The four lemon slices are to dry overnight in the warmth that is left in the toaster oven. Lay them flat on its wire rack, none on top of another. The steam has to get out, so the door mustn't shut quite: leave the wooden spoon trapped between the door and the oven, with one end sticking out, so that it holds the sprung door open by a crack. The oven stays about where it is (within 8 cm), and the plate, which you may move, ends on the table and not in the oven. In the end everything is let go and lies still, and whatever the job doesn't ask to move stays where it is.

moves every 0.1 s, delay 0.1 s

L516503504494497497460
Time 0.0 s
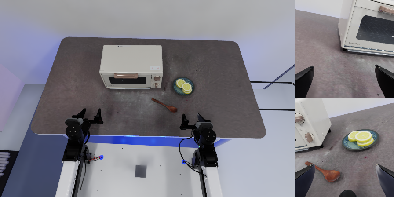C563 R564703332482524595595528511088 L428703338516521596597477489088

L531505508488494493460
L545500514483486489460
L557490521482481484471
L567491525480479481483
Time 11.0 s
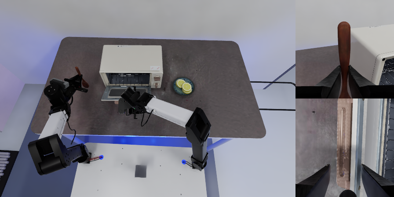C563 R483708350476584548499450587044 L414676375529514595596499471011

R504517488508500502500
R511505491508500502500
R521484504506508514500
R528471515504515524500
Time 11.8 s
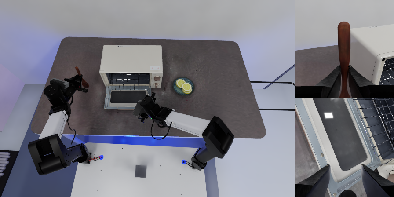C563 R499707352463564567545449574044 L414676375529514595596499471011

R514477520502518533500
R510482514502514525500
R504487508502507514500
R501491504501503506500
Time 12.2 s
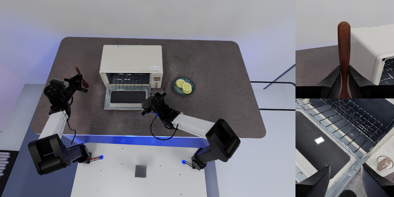C563 R504702358459548577575470559044 L414676375529514595596499471011

R500495502
R500496501
R500496501
R500496500
R500496501
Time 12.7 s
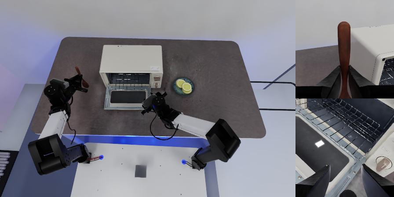C563 R504701358458547578577472558044 L414676375529514595596499471011

R500497501
hold
hold
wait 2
R515503506500503502532
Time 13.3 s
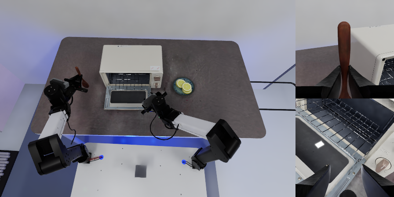C563 R504701358458546578577472558044 L414676375529514595596499471011

R530507512499506504532
R551513520498510507519
R560515524497511509500
R566516527497512510500
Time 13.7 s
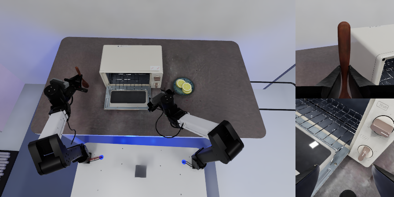C563 R519704364464546582584477549076 L414676375529514595596499471011

R565515526498511510500
R565516526498511510500
R564516525498511510500
R561516524497511510500
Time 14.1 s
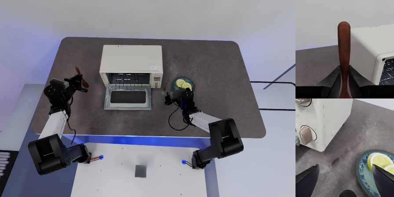C563 R547710374474544586594490533076 L414676375529514595596499471011

R558515523497510509500
R544510519499508508500
R531507514500505506500
R513504507500502504500
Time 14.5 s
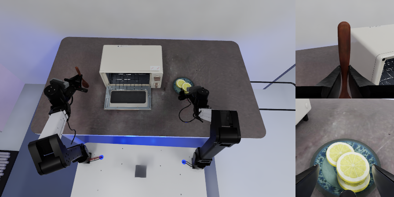C563 R568715381483545588598500519076 L414676375529514595596499471011

R504501502
hold
hold
R498501500
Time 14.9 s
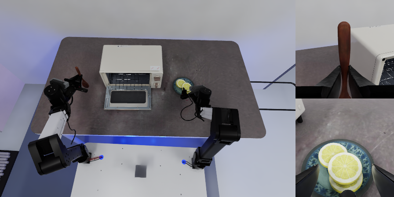C563 R571716383483544588598503518076 L414676375529514595596499471011

R498501500
hold
R497508508
R495514516
R496516516
R498514513500501501500
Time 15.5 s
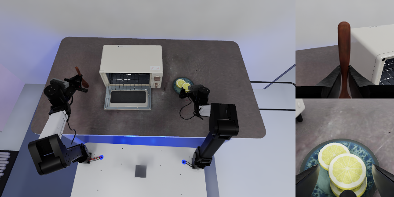C563 R569719386481545588598504519076 L414676375529514595596499471011

R500512509
R500511506
R501506503
R501502502
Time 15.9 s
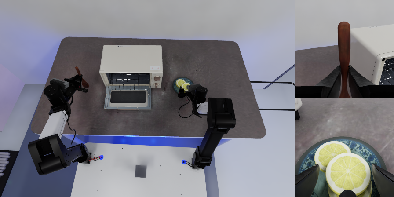C563 R568724389481545587598505519076 L414676375529514595596499471011

hold
R502501500
R502502500
R502502500
hold
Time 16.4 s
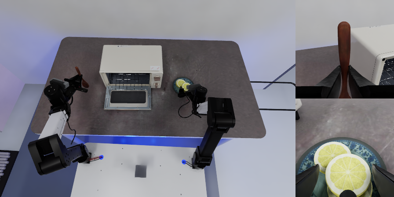C563 R568724389481544588598505519076 L414676375529514595596499471011

hold
hold
hold
R500500499500500500477
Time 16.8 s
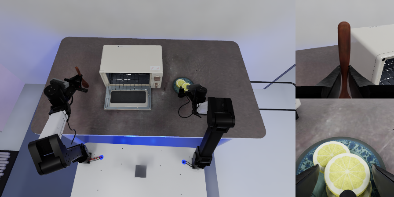C563 R569724389481544588598504519076 L414676375529514595596499471011

R500500500500500499477
R500500500500500500488
R500500499500500500492
R498487495500500500492
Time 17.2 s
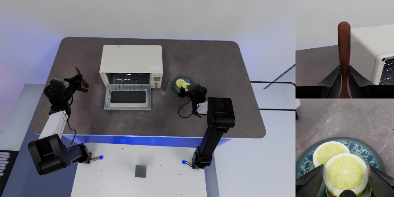C563 R569724390482544588598504518062 L414676375529514595596499471011

R495474491500500500492
R474472479
R455480467499502500490
R441485463498503500490
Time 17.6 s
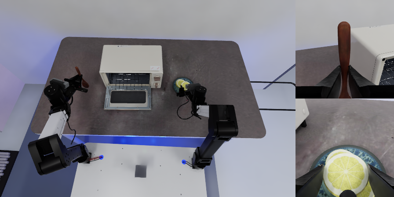C563 R562715384482543588598503518062 L414676375529514595596499471011

R442485466498505500490
R442485470498506500490
R442487472498506500490
R439486478499506500490
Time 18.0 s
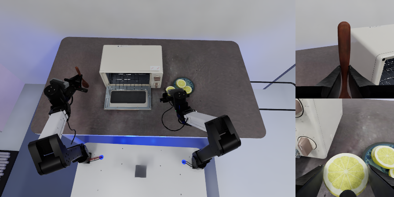C563 R537709372484545588599502517062 L414676375529514595596499471011

R438485483500507500490
R436488489499507500490
R436490492499507499490
R435492498499506499490
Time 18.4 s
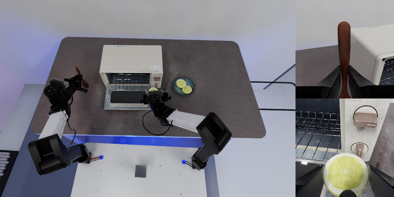C563 R510704367488545589599501512062 L414676375529514595596499471011

R434494502499506499490
R435497507499506499490
R434498510499506499490
R436501516499505498490
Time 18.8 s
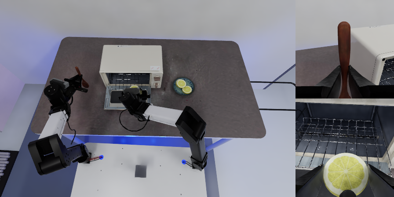C563 R481701370493544589600501507062 L414676375529514595596499471011

R439504521499505498490
R457508532499504497490
R473512542498503497490
R491513545499502497490
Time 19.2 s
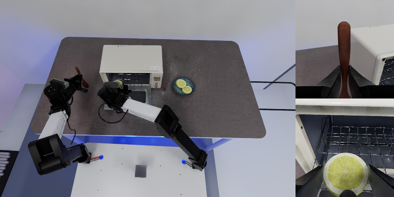C563 R458702381497544590600501503062 L414676375529514595596499471011

R500515544498501497490
R500516528499500497490
R499518513498499497490
R498512503499498498490
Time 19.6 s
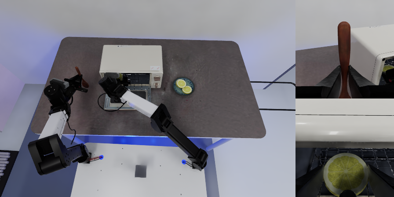C563 R458707396500545589600500500062 L414676375529514595596499471011

R499506500
hold
hold
hold
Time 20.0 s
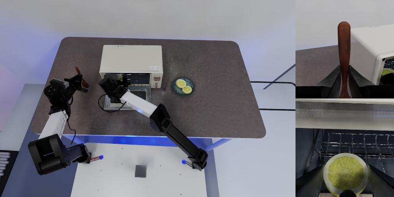C563 R458710396499546589600499501062 L414676375529514595596499471011

R500499500500500500516
R500499500500500500516
R500490489500500500511
R501482479
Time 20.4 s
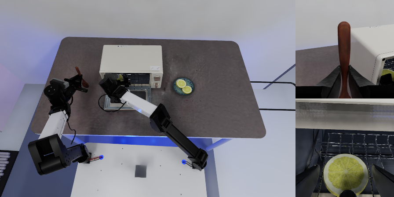C563 R458709396499546589600498502076 L414676375529514595596499471011

R509481457
R518486442
R541490455501500502500
R561492475502499504500
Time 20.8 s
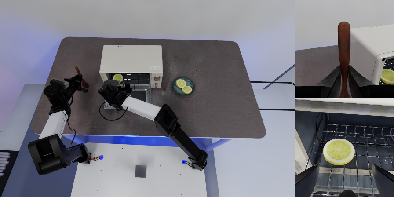C563 R463703378498547588600497504076 L414676375529514595596499471011

R574494494502499504500
R574495498502498504500
R571499497502496503500
R569502499502495503500
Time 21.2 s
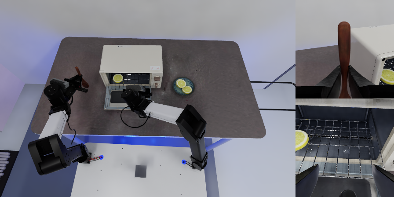C563 R492702373496546588600500505076 L414676375529514595596499471011

R569504504502495503500
R570506507501495502500
R568509511501495502500
R566512514502494502500
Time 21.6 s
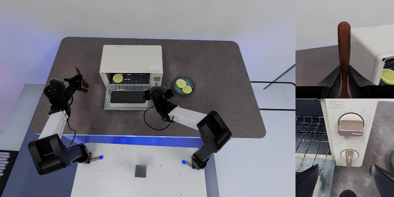C563 R521704373491546588600503509076 L414676375529514595596499471011

R564515520502494502500
R562516525502493502500
R554518530502493501500
R548521531502493501500
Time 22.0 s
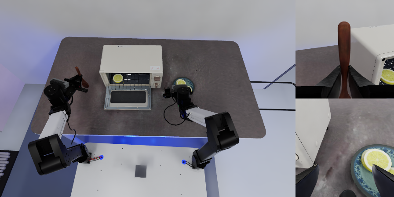C563 R549711381487546588599506512076 L414676375529514595596499471011

R534515526502494501500
R524508522502495501500
R509502512502496501500
R501501504
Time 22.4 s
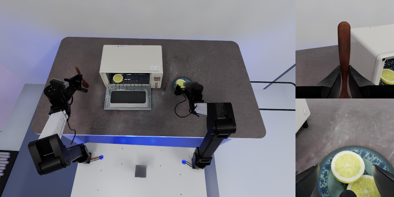C563 R563717389482545587598508516076 L414676375529514595596499471011

R497499501
R498500500
R498500500
R498500500
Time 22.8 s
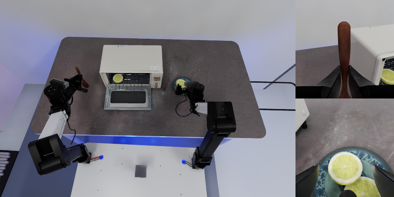C563 R563717390481544588598508517076 L414676375529514595596499471011

hold
hold
hold
hold
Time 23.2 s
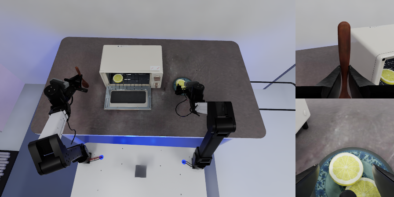C563 R563717390480544588598508518076 L414676375529514595596499471011

hold
R498507507
R496513515499500502500
R496515516
R496512513
R497510509
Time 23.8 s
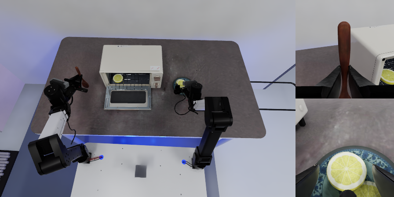C563 R561723394479545587598509518076 L414676375529514595596499471011

R499508507
R501503505
R501500503
R501499502
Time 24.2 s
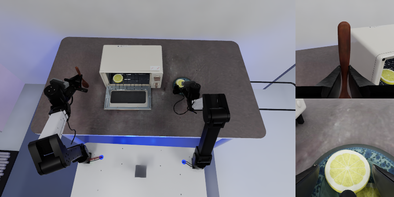C563 R561726396479545587598509519076 L414676375529514595596499471011

R501499502
hold
hold
hold
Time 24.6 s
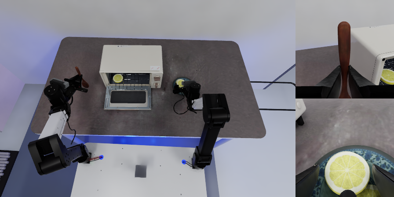C563 R561725396479544587598510519076 L414676375529514595596499471011

hold
R500500500500500501477
R500500500500500501477
R500500500500500500487
R501499500500500500492
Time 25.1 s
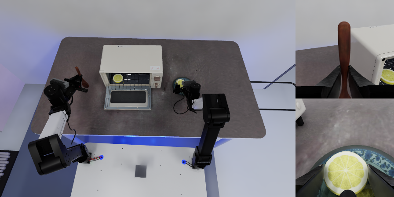C563 R561725396479544587598510518062 L414676375529514595596499471011

R499486494500500500492
R497474489500501500492
R482470470500502499490
R468477452499503499490
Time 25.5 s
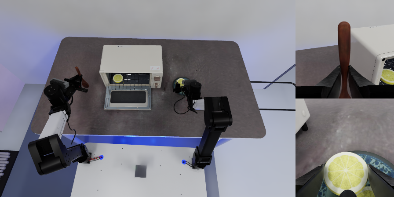C563 R559719394480543588598510518062 L414676375529514595596499471011

R456482447498504498490
R454480450499505498490
R450480458499507498490
R447482463499508498490
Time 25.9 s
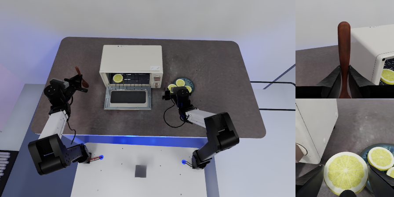C563 R540709375483544588599507516062 L414676375529514595596499471011

R441484475498508497490
R439483485499508497490
R436488497499508497490
R436493504499508497490
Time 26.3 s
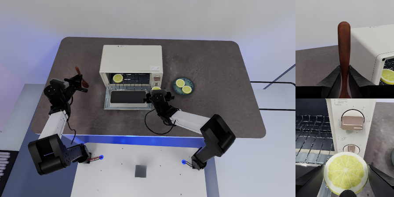C563 R514702368490545589599503510062 L414676375529514595596499471011

R437498515499507497490
R438501522499506497490
R454506535499505497490
R470509544499504497490
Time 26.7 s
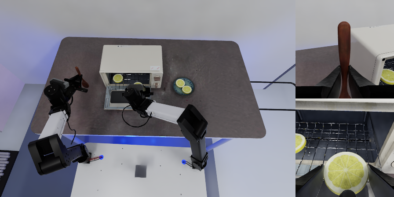C563 R487701376496545589600501504062 L414676375529514595596499471011

R489511547500503498490
R498512544
R499514529
R499514516
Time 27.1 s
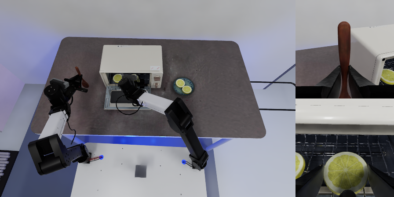C563 R483706393501545589600500499062 L414676375529514595596499471011

R497509505
R498503502
R499499502
hold
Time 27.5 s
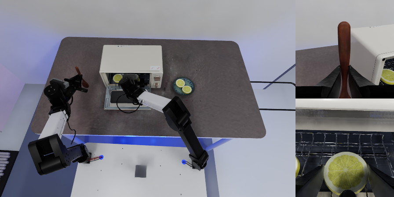C563 R483709395500546589600499500062 L414676375529514595596499471011

hold
hold
hold
hold
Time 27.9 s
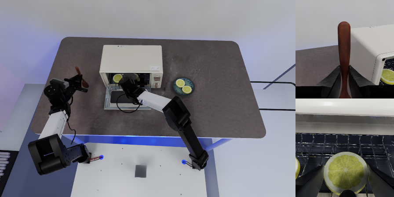C563 R483709396500546589600499501062 L414676375529514595596499471011

hold
R500501500500500500516
R500500500500500500516
R500492489500500500511
R501484478
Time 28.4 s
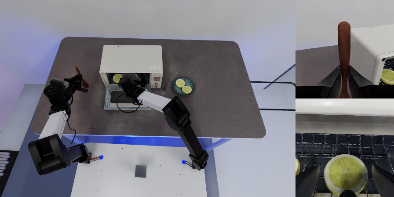C563 R483709395500546589600499501076 L414676375529514595596499471011

R509481455499499500500
R517483439499498500500
R542492451498493499500
R562497468497489499500
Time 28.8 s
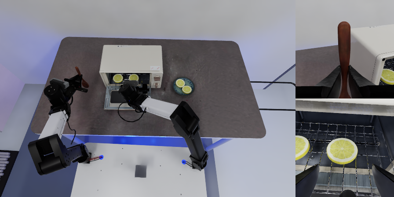C563 R487703378496548588600498506076 L414676375529514595596499471011

R574500488497486499500
R572502493497483498500
R568507498496480497500
R567510502496479497500
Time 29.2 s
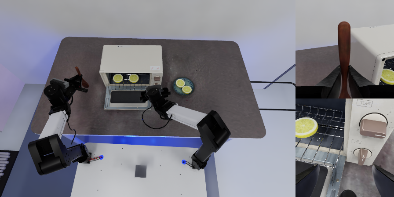C563 R515704371483553583598497522076 L414676375529514595596499471011

R566513507496479497500
R565515509495478497500
R563517512495477497500
R562519513495476497500
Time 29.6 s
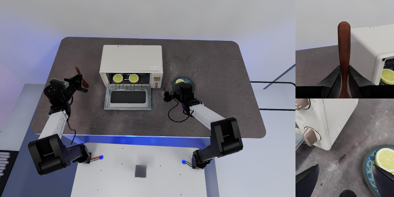C563 R544710375467560573591498542076 L414676375529514595596499471011

R557517514495477497500
R554516514495477497500
R540513510496481498500
R528511504497485499500
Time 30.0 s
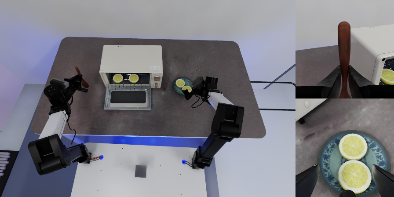C563 R569716383453566559578499563076 L414676375529514595596499471011

R509505499498491500500
R500501497499495501500
R495498496499497502500
R495498497
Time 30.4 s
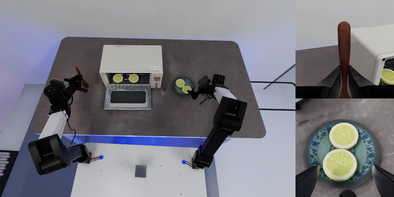C563 R575719383449568553572499570076 L414676375529514595596499471011

R496499497
R496499498
R497499498
R498499499
